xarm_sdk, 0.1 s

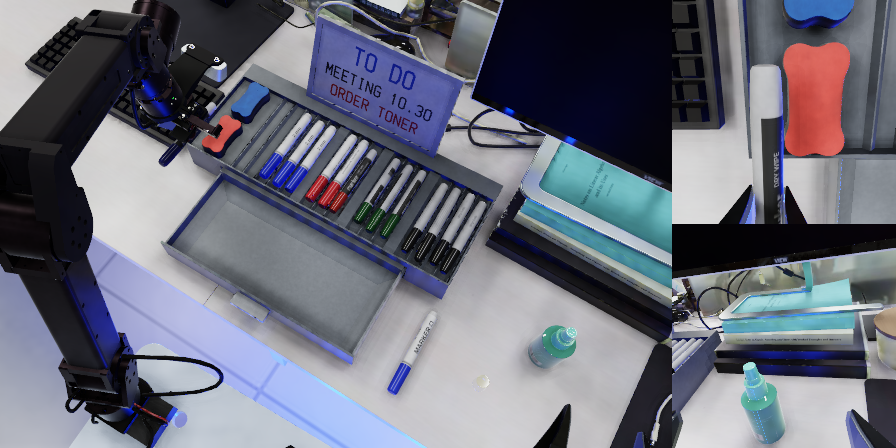R 241 -256 164, 98 19 -8, 18 -97 -17, 88. L 372 428 114, 18 -1 -98, -6 -100 0, 14. Camera 25 -26 867, 38 21 -90, 48 -88 0
right.set_servo_cartesian([240.7, -255.6, 164.4, -113.7, -79.2, -55.5])
right.set_gripper_position(850)
left.set_servo_cartesian([372.0, 428.5, 114.1, -179.8, -10.2, -3.4])
left.set_gripper_position(131)

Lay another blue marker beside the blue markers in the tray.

right.set_servo_cartesian([240.7, -255.6, 164.5, -113.3, -79.2, -55.9])
left.set_servo_cartesian([384.3, 411.8, 113.6, -180.3, -9.5, -2.5])
left.set_gripper_position(0)
